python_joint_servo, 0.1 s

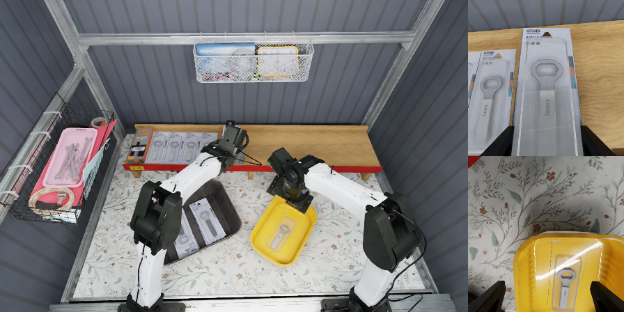R joints 32 103 81 -59 9 66, 327 -134 105, 19 -5 -98, -57 -82 -7, 87. L joints -31 120 100 -28 -21 -16, 509 64 152, 71 -3 -70, -9 -99 -5, 68. Camera -107 54 902, 62 -1 -78, -2 -100 -1
right.servo_j([0.552, 1.805, 1.407, -1.030, 0.154, 1.147])
right.gripper.move(0.087)
left.servo_j([-0.544, 2.095, 1.741, -0.489, -0.358, -0.285])
left.gripper.move(0.068)

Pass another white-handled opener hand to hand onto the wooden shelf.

right.servo_j([0.580, 1.771, 1.331, -1.041, 0.196, 1.209])
left.servo_j([-0.530, 2.120, 1.714, -0.427, -0.338, -0.311])
left.gripper.move(0.054)
